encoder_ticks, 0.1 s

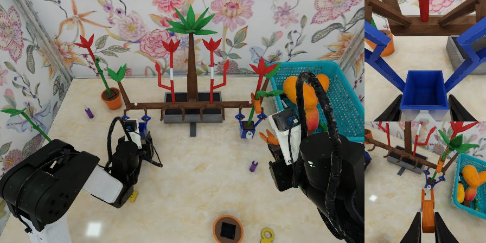R joints 41 51 55 -40 23 2, 255 -171 267, 82 19 -54, 35 -92 21, 13. L joints -23 114 30 65 -22 -7, 424 197 52, 96 1 -28, 1 -100 -1, 61. Camera -2 -1 710, 59 7 -80, 4 -100 -5
2514,2634,2678,1595,2313,2067,13,1790,3348,2395,2793,1796,1969,61

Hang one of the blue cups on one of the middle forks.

2514,2634,2678,1595,2313,2067,0,1793,3347,2390,2810,1802,1971,62
